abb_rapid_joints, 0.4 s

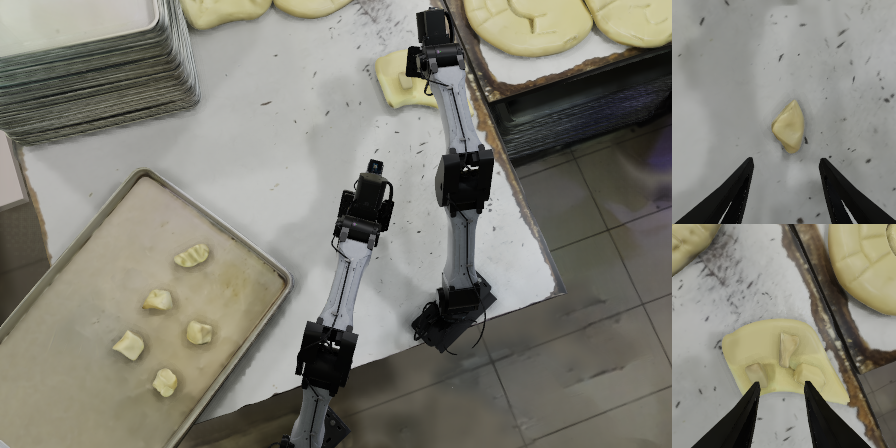R joints -35 133 125 -58 6 11, 437 -564 120, 27 -32 -91, -75 -67 1, 48. L joints -58 131 110 -40 0 -1, 299 -245 72, 26 -40 -88, -84 -54 0, 68. Camera 96 46 1459, 15 -15 -98, -68 -73 0
T_ROB_R: MoveAbsJ [-35.3,133.0,125.4,-58.4,6.1,11.1], vmax, fine, tool0;
T_ROB_R: g_MoveTo 48.1;
T_ROB_L: MoveAbsJ [-57.6,131.1,109.8,-40.0,-0.3,-1.0], vmax, fine, tool0;
T_ROB_L: g_MoveTo 67.8;

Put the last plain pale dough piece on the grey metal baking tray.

T_ROB_R: MoveAbsJ [-35.2,129.9,124.5,-59.3,6.3,12.2], vmax, fine, tool0;
T_ROB_R: g_MoveTo 49.0;
T_ROB_L: g_MoveTo 69.1;
